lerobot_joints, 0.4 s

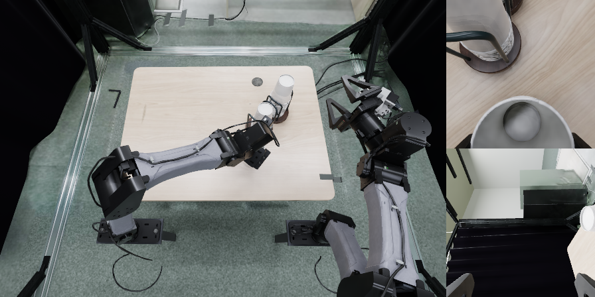R joints -18 50 39 10 -43 89, 324 -291 333, 90 43 -2, -3 1 -100, 91. L joints -61 110 83 -32 -11 -19, 260 -93 112, 41 -34 -84, -64 -77 0, 75. Camera -45 -6 837, 38 1 -92, 1 -100 -1
{"right_j1.pos": -18.3, "right_j2.pos": 50.3, "right_j3.pos": 38.6, "right_j4.pos": 10.2, "right_j5.pos": -43.4, "right_j6.pos": 89.0, "right_grip.pos": 98, "left_j1.pos": -61.5, "left_j2.pos": 109.9, "left_j3.pos": 83.4, "left_j4.pos": -32.3, "left_j5.pos": -10.7, "left_j6.pos": -18.8, "left_grip.pos": 82}

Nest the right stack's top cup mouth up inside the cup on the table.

{"right_j1.pos": -18.3, "right_j2.pos": 50.3, "right_j3.pos": 38.6, "right_j4.pos": 10.2, "right_j5.pos": -43.4, "right_j6.pos": 89.0, "right_grip.pos": 99, "left_j1.pos": -61.3, "left_j2.pos": 108.6, "left_j3.pos": 77.0, "left_j4.pos": -28.6, "left_j5.pos": -10.2, "left_j6.pos": -19.0, "left_grip.pos": 79}
